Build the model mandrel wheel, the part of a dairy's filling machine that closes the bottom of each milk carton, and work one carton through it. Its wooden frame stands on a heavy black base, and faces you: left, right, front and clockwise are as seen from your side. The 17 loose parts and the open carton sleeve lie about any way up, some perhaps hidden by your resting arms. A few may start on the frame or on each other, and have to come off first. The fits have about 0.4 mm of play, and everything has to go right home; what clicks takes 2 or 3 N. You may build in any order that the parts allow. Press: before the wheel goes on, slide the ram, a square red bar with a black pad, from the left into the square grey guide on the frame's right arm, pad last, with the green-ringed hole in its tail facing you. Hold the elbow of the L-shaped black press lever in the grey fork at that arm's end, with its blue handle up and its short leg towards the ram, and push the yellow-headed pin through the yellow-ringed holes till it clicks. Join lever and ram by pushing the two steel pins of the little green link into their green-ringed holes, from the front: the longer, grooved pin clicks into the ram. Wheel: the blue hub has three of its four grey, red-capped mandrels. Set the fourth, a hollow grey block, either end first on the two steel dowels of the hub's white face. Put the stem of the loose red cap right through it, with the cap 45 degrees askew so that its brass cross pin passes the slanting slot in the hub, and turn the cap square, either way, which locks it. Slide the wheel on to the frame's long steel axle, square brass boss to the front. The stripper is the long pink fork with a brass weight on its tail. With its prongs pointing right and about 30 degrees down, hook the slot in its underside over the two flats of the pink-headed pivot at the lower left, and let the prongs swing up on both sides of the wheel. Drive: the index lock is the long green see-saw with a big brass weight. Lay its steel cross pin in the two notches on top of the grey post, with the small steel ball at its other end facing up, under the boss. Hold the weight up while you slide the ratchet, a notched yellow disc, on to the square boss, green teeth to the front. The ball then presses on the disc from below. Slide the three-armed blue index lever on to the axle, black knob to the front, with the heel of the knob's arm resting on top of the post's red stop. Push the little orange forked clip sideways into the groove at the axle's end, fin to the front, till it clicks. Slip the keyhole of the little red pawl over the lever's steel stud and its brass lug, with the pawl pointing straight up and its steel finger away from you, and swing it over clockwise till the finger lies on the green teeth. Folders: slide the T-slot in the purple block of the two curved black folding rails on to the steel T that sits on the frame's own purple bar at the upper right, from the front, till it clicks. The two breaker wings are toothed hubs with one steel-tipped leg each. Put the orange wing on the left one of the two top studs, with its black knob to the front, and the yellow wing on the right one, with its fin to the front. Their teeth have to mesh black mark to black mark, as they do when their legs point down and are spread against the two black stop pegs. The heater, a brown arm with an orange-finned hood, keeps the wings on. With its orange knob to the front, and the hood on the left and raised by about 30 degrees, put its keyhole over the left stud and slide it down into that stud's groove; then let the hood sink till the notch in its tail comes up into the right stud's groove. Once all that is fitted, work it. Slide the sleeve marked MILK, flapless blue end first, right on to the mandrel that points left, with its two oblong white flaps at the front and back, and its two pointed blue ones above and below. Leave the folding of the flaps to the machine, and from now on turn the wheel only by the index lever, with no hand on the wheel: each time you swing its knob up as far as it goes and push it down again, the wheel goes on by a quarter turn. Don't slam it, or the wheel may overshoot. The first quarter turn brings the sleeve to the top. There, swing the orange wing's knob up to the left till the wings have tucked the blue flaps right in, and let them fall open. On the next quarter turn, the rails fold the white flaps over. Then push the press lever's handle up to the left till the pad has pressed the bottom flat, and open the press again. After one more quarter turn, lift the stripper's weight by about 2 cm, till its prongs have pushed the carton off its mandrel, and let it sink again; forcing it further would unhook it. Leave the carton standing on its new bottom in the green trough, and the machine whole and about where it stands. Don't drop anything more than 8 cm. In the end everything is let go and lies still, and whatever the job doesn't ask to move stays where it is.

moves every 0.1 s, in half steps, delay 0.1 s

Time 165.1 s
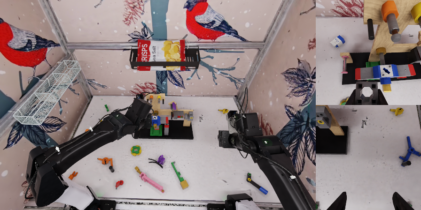C547 R568650343503580560600500495061 L480646372513566574599492489025

L538498544506486498490
L510498542504488500490
L495498526504490502490
L491500517502494502490
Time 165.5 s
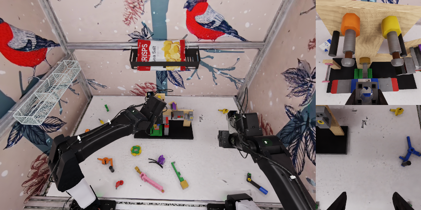C547 R568650343503580560600500495061 L490646378512565575599490493025

L487502513502494504490
L489504511502494504490
L489504511502494504490
L489504511502494504490
L489504511502494504490
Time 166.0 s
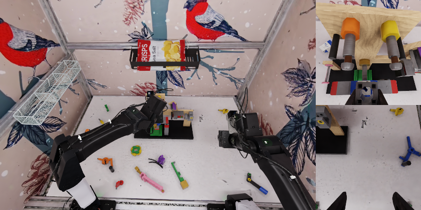C547 R568650343503580560600500495061 L490646378511565576599490493025

L491504511
L491504511
L492504508
L492502508
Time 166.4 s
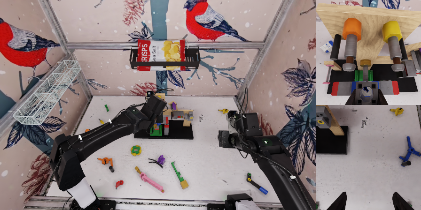C547 R568650343503580560600500495061 L490646378510564576599491494025

L492502508
L492502508
L492502508
L492502508
L494502506
L498502504
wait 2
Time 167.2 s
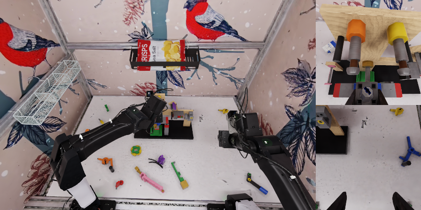C547 R568650343503580560600500495061 L489647379509564576600492496025

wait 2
L502502502
L502508500
L502514500
L500518498
L500526496
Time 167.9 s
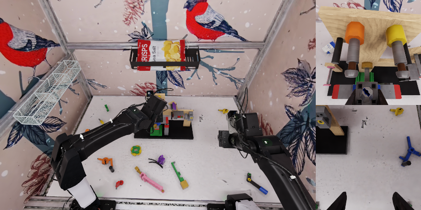C547 R568650343503580560600500495061 L489646380509563577600491496025

L498530494
L496530492
L498524494
L498522494
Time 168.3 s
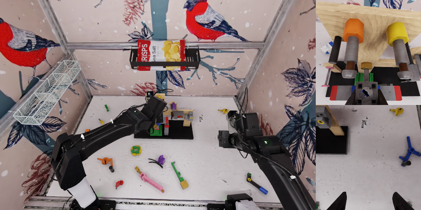C547 R568650343503580560600500495061 L489648380509563577599490496025

L498518492
L496520492
L496520492
L496520492
L496520492
L496520492
L496520492
L496520492
L496520492
